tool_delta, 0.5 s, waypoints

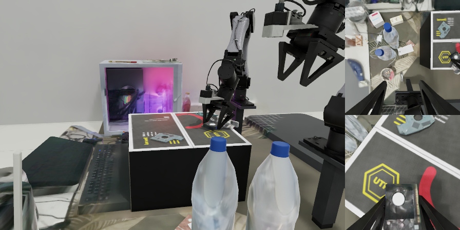R 150 275 820, -40 85 -35, -66 0 75, 62. L 253 59 491, -41 91 -6, -16 -1 99, 69. Camera 507, 0 29 96, 100 -1 0

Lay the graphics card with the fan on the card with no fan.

R520503463500499500459 L500500500500500500501
